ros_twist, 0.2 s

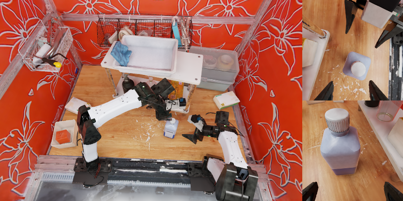R 192 -196 116, 33 80 -49, 93 -37 1, 94. L 216 -92 213, 5 -49 -87, -100 -9 -1, 52. Camera -173 -21 932, 55 3 -84, 5 -100 0

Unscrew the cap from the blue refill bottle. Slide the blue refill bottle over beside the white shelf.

right_twist: {linear: {x: -0.002, y: 0.000, z: -0.001}, angular: {x: 0.01, y: 0.02, z: 0.02}}
right_gripper: {position: 0.094}
left_twist: {linear: {x: 0.005, y: -0.006, z: 0.000}, angular: {x: -0.02, y: -0.01, z: 0.01}}
left_gripper: {position: 0.052}
